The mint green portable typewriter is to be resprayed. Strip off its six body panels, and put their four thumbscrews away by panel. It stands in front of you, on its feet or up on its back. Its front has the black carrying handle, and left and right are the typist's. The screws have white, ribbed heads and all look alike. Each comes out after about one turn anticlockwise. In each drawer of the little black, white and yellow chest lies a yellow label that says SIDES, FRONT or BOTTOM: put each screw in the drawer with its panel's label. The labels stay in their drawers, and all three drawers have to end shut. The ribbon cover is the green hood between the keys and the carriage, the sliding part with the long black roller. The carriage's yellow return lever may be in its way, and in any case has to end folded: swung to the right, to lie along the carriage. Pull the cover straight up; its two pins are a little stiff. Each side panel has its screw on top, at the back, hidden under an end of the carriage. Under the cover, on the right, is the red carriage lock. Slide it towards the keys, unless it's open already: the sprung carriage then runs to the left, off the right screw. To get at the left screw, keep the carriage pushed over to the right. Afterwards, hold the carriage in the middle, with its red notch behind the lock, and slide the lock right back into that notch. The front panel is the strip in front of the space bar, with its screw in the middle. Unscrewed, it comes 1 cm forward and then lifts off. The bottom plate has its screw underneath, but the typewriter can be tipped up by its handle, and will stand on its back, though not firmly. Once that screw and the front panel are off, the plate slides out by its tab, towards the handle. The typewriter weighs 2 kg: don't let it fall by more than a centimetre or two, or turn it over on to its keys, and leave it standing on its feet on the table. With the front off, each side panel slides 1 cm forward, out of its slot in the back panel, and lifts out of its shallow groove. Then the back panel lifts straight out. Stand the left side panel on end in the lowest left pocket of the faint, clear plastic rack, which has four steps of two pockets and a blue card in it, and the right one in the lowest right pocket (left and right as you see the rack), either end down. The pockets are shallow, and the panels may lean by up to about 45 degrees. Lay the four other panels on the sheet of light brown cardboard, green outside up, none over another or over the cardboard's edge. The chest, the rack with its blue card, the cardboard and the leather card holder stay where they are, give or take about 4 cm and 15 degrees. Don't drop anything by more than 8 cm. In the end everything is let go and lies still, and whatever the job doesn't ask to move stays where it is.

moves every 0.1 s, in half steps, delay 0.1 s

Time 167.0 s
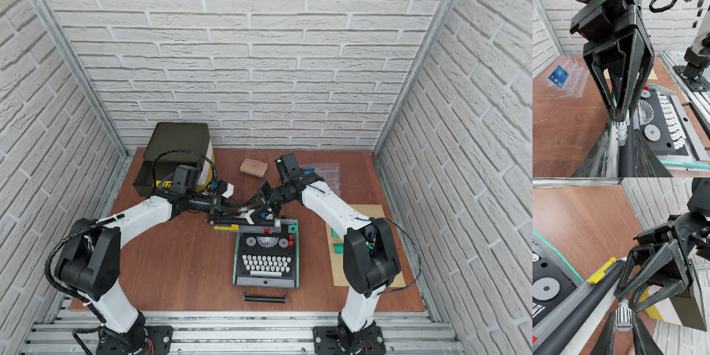C552 R484684359418557499452430553017 L481686360594533500501499400031

hold
hold
hold
L499502498500500500470
L499502498500500500470
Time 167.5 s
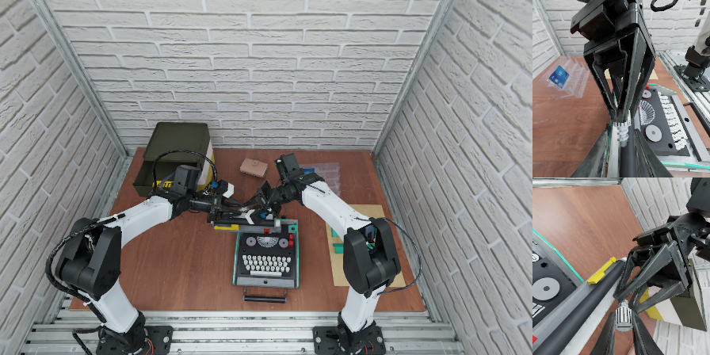C552 R484684360418557499452430553017 L481686361594533500501499400022

L499502498500500500488
L500502500500500500490
L500502500500500500491
L500502500500500500490
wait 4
R499500498498500501519
R499500498498500501519
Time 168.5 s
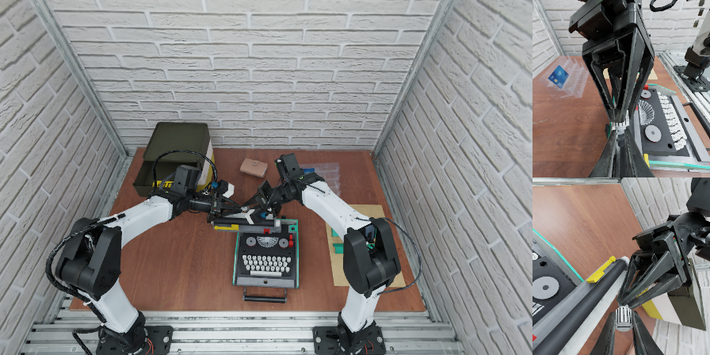C552 R484684360418557500452430553018 L481686360594533500500499400011

R499500498498500501514
L498502497
L498502497
L498502497
R533478502511502505500 L498502497
R568456504520506508500 L498502497
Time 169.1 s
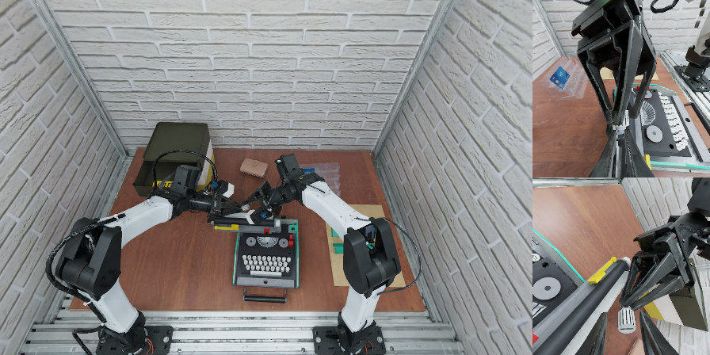C552 R484684359418557499451431553034 L481686361595533501501500400011

R585464500505526497500 L457486501502492499490
R586482501489546484500 L415468508507482495490
R573520493461562469500 L401450515484464501490
R571552494442576458500 L407426523466450504490
R578566500433586452500 L427420524442442508490
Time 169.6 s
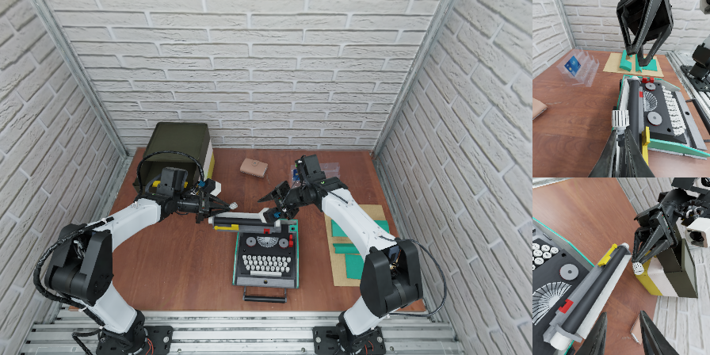C552 R498679358422561513461435565034 L469686363593534511513495401011

R583570496429592450500 L430430529425432511490
R585562492429594447500 L423434536416424512490
R588554493431594446500 L415440535410420514490
R565538499451570461500 L413444529408418515490
R544532501469544473500 L412448524405418514490
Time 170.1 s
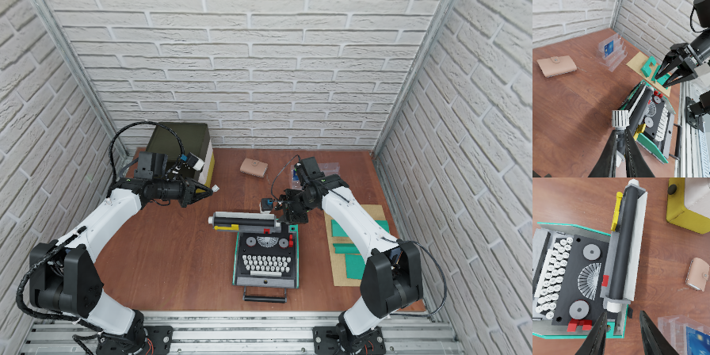C552 R511689356449585515492478597034 L456673370582549529552459425011

R529524499483524483500 L409468524404414513490
R518514505494512487500 L404488520400408511490
R511510509496508491500 L399504516407400506490
R508508512499506491500 L397506516418394501490
R505506511500502493500 L395512517433388498490
